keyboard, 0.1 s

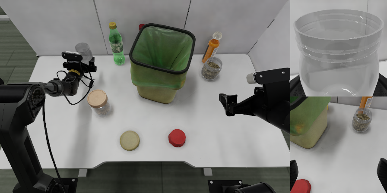R 262 410 245, -13 66 74, 98 -1 18, 99. L -292 609 568, 7 28 96, 99 11 -10, 71. Camera 722, -1 86 50, 100 1 0

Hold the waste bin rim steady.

L> a3 f12 w2 q1 l1 x41
